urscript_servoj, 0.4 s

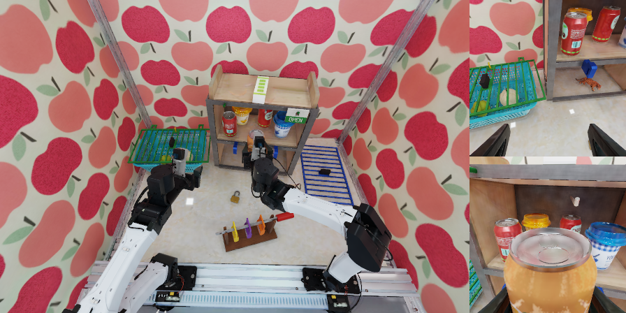R joints 53 96 69 28 47 -3, 406 -14 312, 100 5 -1, 5 -100 4, 67. L joints -13 50 48 -17 1 0, 318 230 284, 91 -23 -34, -24 -97 0, 78. Camera -94 55 867, 62 1 -78, 2 -100 0
servoj([0.9275, 1.6737, 1.1998, 0.4823, 0.8170, -0.0499]) # right
rq_move(73) # right
servoj([-0.2311, 0.8681, 0.8314, -0.3025, 0.0154, -0.0054]) # left
rq_move(41) # left

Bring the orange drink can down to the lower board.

servoj([0.9357, 1.7011, 1.1998, 0.5888, 0.8026, -0.0514]) # right
rq_move(185) # right
rq_move(39) # left
